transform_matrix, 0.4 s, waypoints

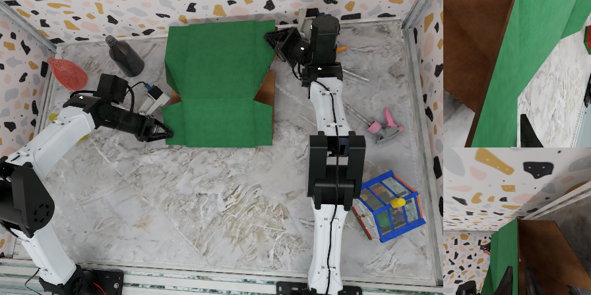R 663 -192 103, 62 73 -28, -1 -35 -94, 14. L 411 91 57, -6 -73 -69, -52 -57 64, 10. Camera 146 -210 844, 27 18 -95, 4 -98 -17
right matrix: 0.786 -0.010 0.619 0.663 -0.583 -0.346 0.735 -0.192 0.206 -0.938 -0.278 0.103; gripper: 0.014
left matrix: 0.854 -0.516 -0.060 0.411 -0.393 -0.565 -0.726 0.091 0.340 0.644 -0.685 0.057; gripper: 0.010

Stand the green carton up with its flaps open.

right matrix: 0.783 0.006 0.622 0.653 -0.582 -0.346 0.736 -0.189 0.220 -0.938 -0.268 0.116; gripper: 0.000
left matrix: 0.825 -0.564 -0.035 0.405 -0.400 -0.539 -0.741 0.094 0.399 0.626 -0.670 0.062; gripper: 0.000
